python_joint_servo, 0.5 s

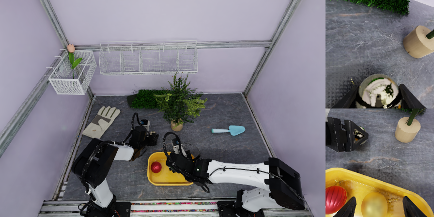R joints 68 84 49 -19 34 38, 220 -14 103, 70 23 -67, 31 -95 0, 69. L joints -25 100 37 28 4 -22, 378 110 33, 70 -41 -58, -24 -91 34, 56. Camera -121 46 879, 64 0 -77, -1 -100 -1
right.servo_j([1.193, 1.471, 0.853, -0.334, 0.601, 0.663])
right.gripper.move(0.069)
left.servo_j([-0.442, 1.745, 0.640, 0.487, 0.065, -0.383])
left.gripper.move(0.056)

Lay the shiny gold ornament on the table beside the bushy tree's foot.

right.servo_j([1.193, 1.472, 0.844, -0.334, 0.598, 0.663])
right.gripper.move(0.071)
left.servo_j([-0.416, 2.038, 0.831, 0.754, 0.112, -0.387])
left.gripper.move(0.051)
